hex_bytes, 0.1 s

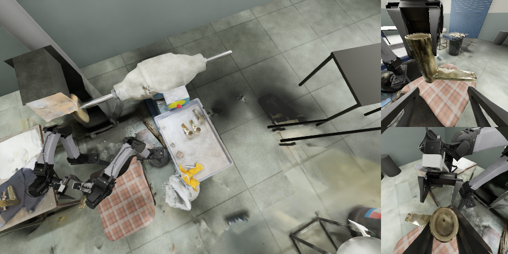R -593 1103 -8, -88 46 9, 13 6 99, 38. L -663 1150 -26, 91 25 -33, -33 -4 -94, 92. Camera 1336, 1 95 30, 100 -1 0

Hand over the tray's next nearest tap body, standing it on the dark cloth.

83879384A8337F2837FFF8008008008067EC801000
